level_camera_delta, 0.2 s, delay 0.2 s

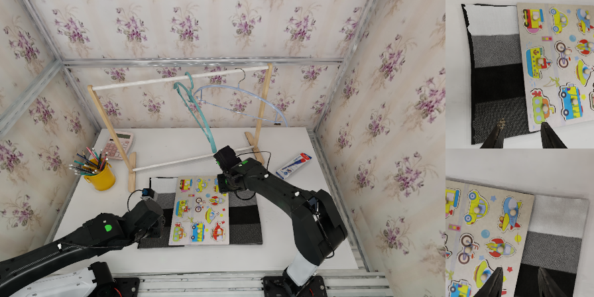R 28 758 461, -13 91 39, 98 6 20, 39. L -219 755 317, 15 83 54, 99 -14 -7, 40. Camera 875, 0 76 65, 100 -1 0

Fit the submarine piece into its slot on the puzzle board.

done
